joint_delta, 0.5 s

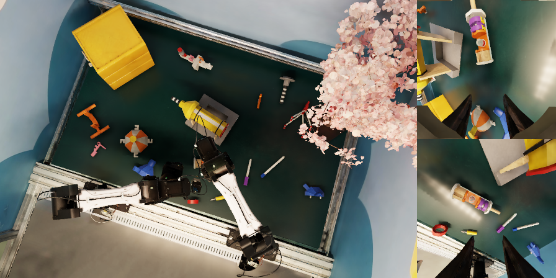R joints 45 101 90 -77 7 -1, 248 -86 143, 10 -6 -99, 72 -68 12, 46. L joints -65 82 52 -40 -22 27, 187 57 93, 48 -13 -86, -87 -6 -48, 56. Camera 173 -67 1404, 12 4 -99, 30 -95 0

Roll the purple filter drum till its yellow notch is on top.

R480426461524480736505 L639420391680756486503
